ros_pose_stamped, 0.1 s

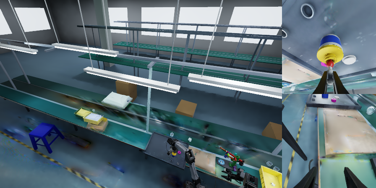R 223 -105 75, 27 83 -49, 96 -24 14, 53. L 324 483 116, 24 -18 -95, 65 76 2, 11. Camera -861 589 1754, 80 25 -54, 30 -95 0
right_pose: {position: {x: 0.2233, y: -0.1049, z: 0.0751}, orientation: {x: -0.657, y: -0.561, z: -0.431, w: 0.261}}
right_gripper: {position: 0.0532}
left_pose: {position: {x: 0.3238, y: 0.4834, z: 0.1162}, orientation: {x: 0.341, y: 0.928, z: -0.045, w: 0.144}}
left_gripper: {position: 0.0110}

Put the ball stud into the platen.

right_gripper: {position: 0.0540}
left_pose: {position: {x: 0.3247, y: 0.4829, z: 0.1131}, orientation: {x: 0.345, y: 0.927, z: -0.049, w: 0.143}}
left_gripper: {position: 0.0000}
